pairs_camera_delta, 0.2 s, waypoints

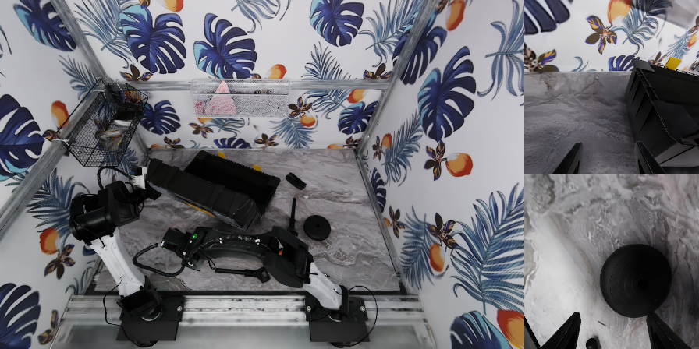R -233 282 822, -25 35 90, 31 -85 42, 62. L -447 25 1011, 50 -55 66, 85 19 -49, 50. Camera 894, 0 -63 -78

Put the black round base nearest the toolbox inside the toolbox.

R: position x=-3 y=+5 z=+24 rotation rx=+1.0 ry=+1.0 rz=-0.1 grip=-1 | L: position x=-17 y=+3 z=+7 rotation rx=-1.0 ry=-2.6 rz=-3.0
